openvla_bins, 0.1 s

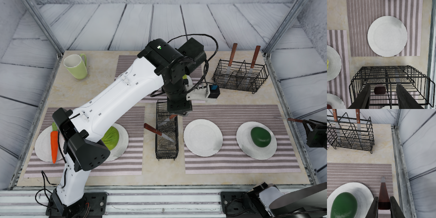R 494 47 594, 0 -50 87, 100 0 0, 17. L 68 -1 572, 31 46 83, -1 87 -49, 39. Camera 712, 0 -47 -88

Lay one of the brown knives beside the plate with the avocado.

128 128 128 128 128 128 34 128 128 128 128 128 128 110
